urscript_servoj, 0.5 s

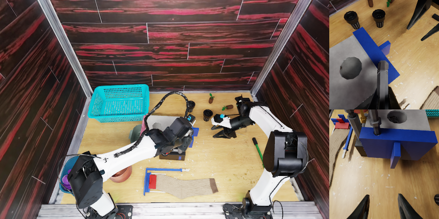R joints -3 104 80 -69 -48 -93, 332 -194 140, 0 74 -68, 100 -1 0, 40. L joints -54 92 74 -29 -10 -9, 285 -39 183, 54 -44 -72, -65 -76 -2, 12. Camera -117 52 882, 63 0 -78, -1 -100 -1
servoj([-0.0567, 1.8152, 1.4048, -1.2043, -0.8363, -1.6315]) # right
rq_move(147) # right
servoj([-0.9442, 1.6041, 1.2896, -0.4993, -0.1736, -0.1596]) # left
rq_move(223) # left

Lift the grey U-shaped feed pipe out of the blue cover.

servoj([-0.9590, 1.4986, 1.1248, -0.3060, -0.2039, -0.1392]) # left
rq_move(255) # left
